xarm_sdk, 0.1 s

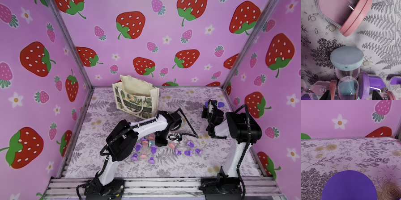R 479 -342 77, 97 -8 -23, -8 -100 1, 35. L 227 9 69, -2 10 -99, -100 8 3, 49. Camera -117 67 880, 64 -1 -77, -1 -100 0
right.set_servo_cartesian([478.6, -342.2, 77.4, 178.4, -76.6, -3.2])
right.set_gripper_position(316)
left.set_servo_cartesian([226.9, 8.9, 68.7, 178.5, 5.6, -94.7])
left.set_gripper_position(443)

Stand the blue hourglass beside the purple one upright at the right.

right.set_servo_cartesian([479.8, -343.6, 69.0, 179.1, -80.0, -4.3])
right.set_gripper_position(0)
left.set_servo_cartesian([231.3, 5.3, 39.0, 179.7, 4.5, -94.2])
left.set_gripper_position(439)
